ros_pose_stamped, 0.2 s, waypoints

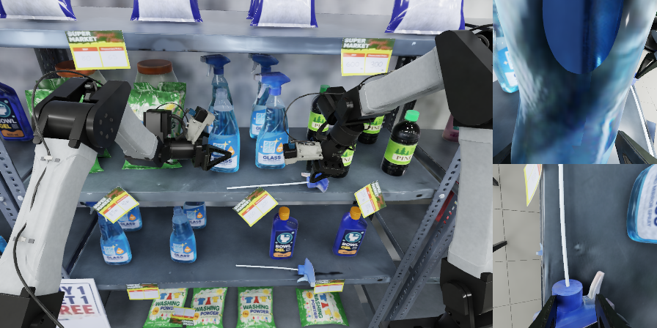R 416 -193 433, 32 23 -92, 95 0 33, 37. L 514 39 460, 26 -95 -17, -96 -27 3, 81. Camera -200 58 873, 83 -10 -55, -10 -99 3
right_pose: {position: {x: 0.4161, y: -0.1933, z: 0.4327}, orientation: {x: 0.680, y: 0.705, z: 0.198, w: 0.034}}
right_gripper: {position: 0.0374}
left_pose: {position: {x: 0.5135, y: 0.0391, z: 0.4597}, orientation: {x: 0.614, y: -0.455, z: 0.506, w: 0.400}}
left_gripper: {position: 0.0814}

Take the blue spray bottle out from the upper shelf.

right_pose: {position: {x: 0.4147, y: -0.1907, z: 0.4156}, orientation: {x: 0.681, y: 0.709, z: 0.183, w: 0.020}}
right_gripper: {position: 0.0367}
left_pose: {position: {x: 0.5125, y: 0.0383, z: 0.4598}, orientation: {x: 0.612, y: -0.457, z: 0.506, w: 0.400}}
left_gripper: {position: 0.0804}
